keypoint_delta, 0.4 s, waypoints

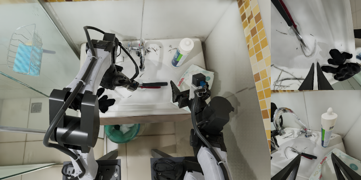R 178 618 201, -29 33 90, 95 2 30, 76. L -83 728 216, 8 98 -16, -40 -12 -91, 5. Camera 769, 1 97 26, 100 -1 0

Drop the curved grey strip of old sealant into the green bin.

R500500500504500501496500499 L526559519448489470479504498
